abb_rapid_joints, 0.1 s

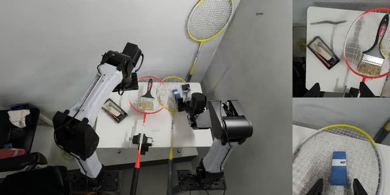R joints 2 106 30 48 -11 -7, 418 -180 41, 85 24 -48, 27 -96 0, 45. L joints -24 99 102 -77 -9 -30, 348 107 228, 31 4 -95, 11 -99 0, 60. Camera -98 39 859, 53 -3 -85, -2 -100 3
T_ROB_R: MoveAbsJ [2.5,106.5,29.9,47.6,-11.3,-6.9], vmax, fine, tool0;
T_ROB_R: g_MoveTo 44.9;
T_ROB_L: MoveAbsJ [-24.2,99.4,101.7,-77.0,-9.2,-29.6], vmax, fine, tool0;
T_ROB_L: g_MoveTo 60.2;

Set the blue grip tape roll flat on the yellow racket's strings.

T_ROB_R: MoveAbsJ [1.1,85.6,29.0,27.9,-12.3,-7.4], vmax, fine, tool0;
T_ROB_R: g_MoveTo 45.6;
